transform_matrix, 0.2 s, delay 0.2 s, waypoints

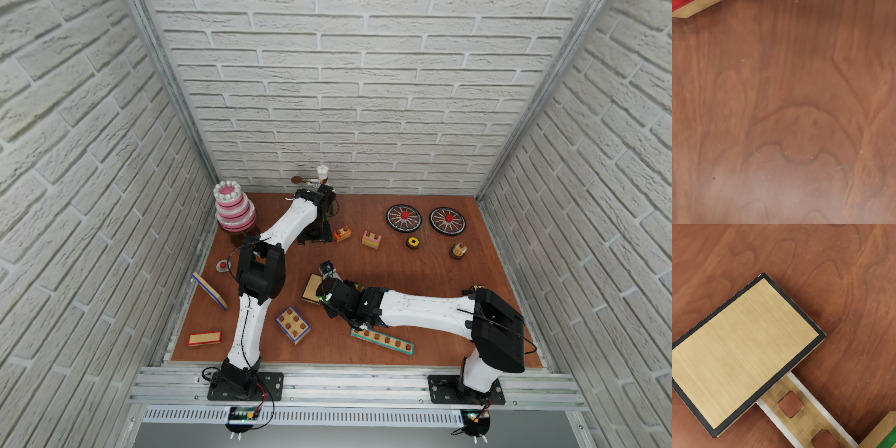R 238 72 104, 59 32 -74, 52 -85 4, 43. L 430 138 89, 12 7 -99, 16 -99 -5, 66. Camera -115 67 889, 62 0 -79, 1 -100 1
right matrix: 0.621 0.517 0.589 0.238 0.408 -0.855 0.321 0.072 0.669 0.041 -0.742 0.104; gripper: 0.043
left matrix: 0.979 0.162 0.123 0.430 0.155 -0.986 0.068 0.138 0.132 -0.047 -0.990 0.089; gripper: 0.066

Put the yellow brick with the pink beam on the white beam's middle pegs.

right matrix: 0.614 0.620 0.489 0.299 0.584 -0.773 0.247 0.043 0.531 0.134 -0.836 0.124; gripper: 0.044
left matrix: 0.896 0.404 0.183 0.470 0.391 -0.915 0.105 0.159 0.210 -0.022 -0.978 0.109; gripper: 0.058
